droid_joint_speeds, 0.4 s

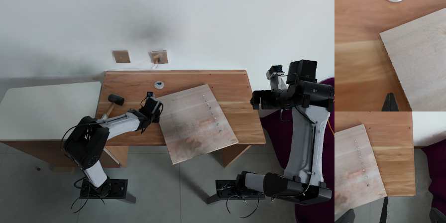R joints -13 76 98 -83 -5 -12, 277 -357 308, 48 -1 -88, 0 -100 1, 95. L joints -37 102 57 -11 -19 -27, 371 104 52, 62 -5 -78, -8 -100 0, 0. Camera -106 3 905, 49 2 -87, 1 -100 -2

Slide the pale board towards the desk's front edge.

[0.00, 0.00, 0.00, 0.00, 0.00, 0.00, 0.00, 0.00, 0.00, 0.00, 0.00, 0.00, 0.00, 1.00]
